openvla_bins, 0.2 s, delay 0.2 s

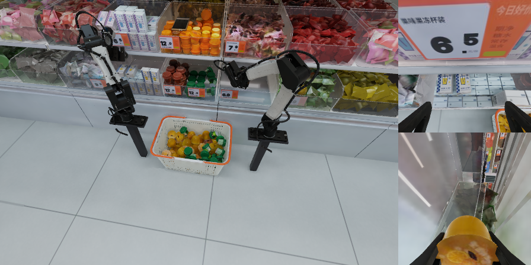R 296 -343 1101, 57 -43 70, 14 -79 -60, 56. L -432 -415 994, 15 -29 94, 99 12 -12, 94. Camera 1198, -1 -63 -78

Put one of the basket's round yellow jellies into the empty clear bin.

134 129 138 124 127 139 144 128 128 128 128 128 128 255
